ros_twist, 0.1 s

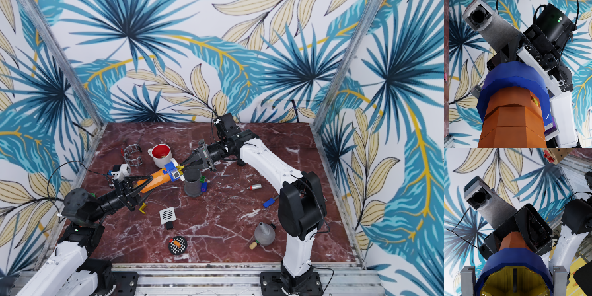R 293 46 284, -33 92 -21, -55 -37 -75, 14. L 233 141 280, 50 -86 6, 0 7 100, 38. Camera -109 -65 883, 62 -1 -78, 0 -100 1

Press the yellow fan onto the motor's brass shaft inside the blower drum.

right_twist: {linear: {x: -0.005, y: 0.006, z: 0.002}, angular: {x: 0.00, y: 0.00, z: 0.00}}
right_gripper: {position: 0.001}
left_twist: {linear: {x: -0.005, y: -0.001, z: -0.004}, angular: {x: 0.00, y: 0.00, z: 0.00}}
left_gripper: {position: 0.024}
